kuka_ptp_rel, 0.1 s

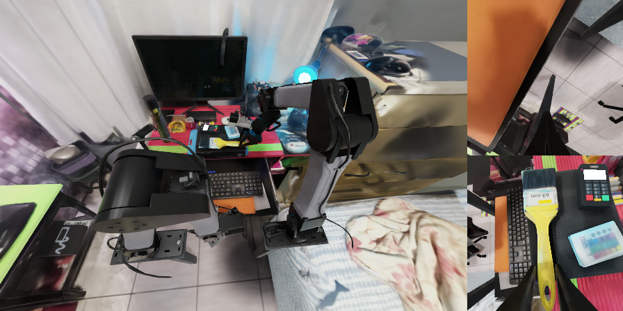R joints 7 108 77 -53 -34 -72, 350 -88 93, 1 57 -82, 99 -13 -8, 32. L joints -84 110 25 -4 -11 -26, 59 48 -102, 21 3 -98, -84 -51 -19, 0. Camera -85 2 570, 60 -8 -79, -9 -100 4

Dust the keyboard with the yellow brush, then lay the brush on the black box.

R: PTP_REL {A1 0.01, A2 0.02, A3 -0.13, A4 0.06, A5 0.00, A6 0.01}
R: GRIP(0.0)
L: PTP_REL {A1 -0.11, A2 0.41, A3 0.06, A4 0.26, A5 0.07, A6 -0.10}
